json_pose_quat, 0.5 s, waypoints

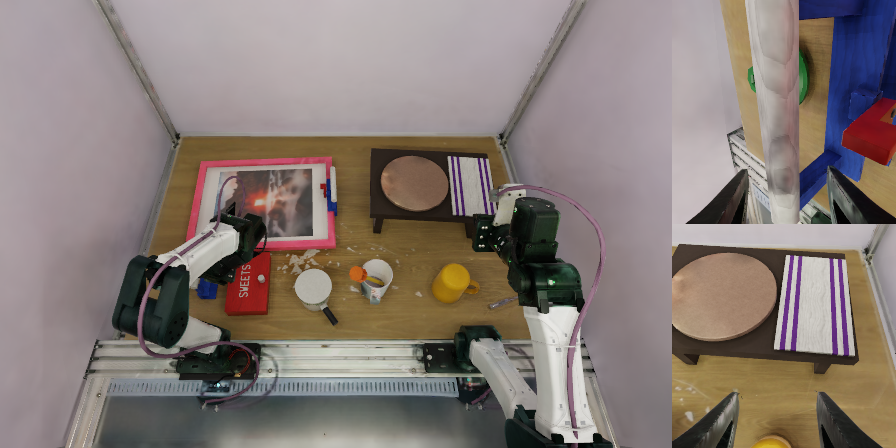R 229 -303 295, 81 -1 -58, 0 -100 1, 34. L 185 360 92, -2 71 -70, -2 -71 -71, 33. Camera -173 16 950, 51 0 -86, 0 -100 0
{"right": {"position": [0.229, -0.303, 0.295], "rotation": [0.006, 0.889, 0.003, 0.458], "gripper": 0.034}, "left": {"position": [0.185, 0.360, 0.092], "rotation": [0.384, -0.923, 0.006, 0.012], "gripper": 0.033}}

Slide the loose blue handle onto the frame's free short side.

{"left": {"position": [0.190, 0.368, 0.084], "rotation": [0.381, -0.924, 0.003, -0.002], "gripper": 0.034}}
